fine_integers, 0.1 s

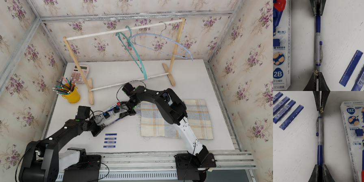R 265 106 14, -38 59 -71, 84 54 0, 8. L 199 210 23, 28 -45 -85, -84 -54 2, 5. Camera -129 -7 923, 54 1 -84, -1 -100 -2
26494,10610,1420,-11545,-21176,-4724,831,19936,20985,2344,24437,-13237,6914,503

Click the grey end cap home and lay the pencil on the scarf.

26211,10515,1417,-11512,-21103,-4619,0,18947,20958,1307,23908,-13063,7436,0
